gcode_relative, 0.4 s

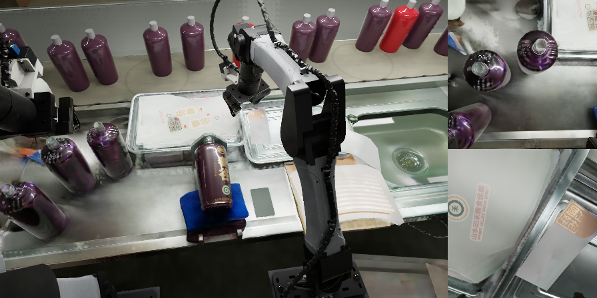R 468 -137 119, 16 2 -99, 46 -89 5, 75. L 272 272 314, 48 -2 -88, -1 -100 1, 93. Camera -113 4 711, 59 -8 -80, -13 -99 1

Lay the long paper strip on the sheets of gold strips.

T1 G91 G1 X-5.4 Y-55.6 Z-3.7 A-1.2 B3.6 C5.0 S87.1
